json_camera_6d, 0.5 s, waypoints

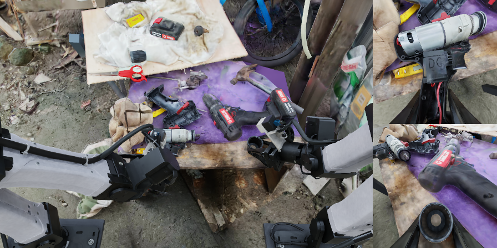R 203 64 785, -69 -11 72, 59 -66 47, 46. L -83 118 741, 17 -6 98, 95 26 -15, 43. Camera 703, 0 -56 -83
{"right": {"position": [0.203, 0.064, 0.785], "rotation": [-0.421, -0.745, -0.517, 0.592, -0.657, 0.466], "gripper": 0.046}, "left": {"position": [-0.083, 0.118, 0.741], "rotation": [0.249, -0.964, -0.098, 0.954, 0.261, -0.147], "gripper": 0.043}}

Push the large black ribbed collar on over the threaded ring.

{"right": {"position": [0.214, 0.048, 0.739], "rotation": [-0.804, -0.466, -0.369, 0.350, -0.873, 0.340], "gripper": 0.000}, "left": {"position": [-0.083, 0.118, 0.741], "rotation": [0.250, -0.963, -0.099, 0.953, 0.263, -0.149], "gripper": 0.000}}
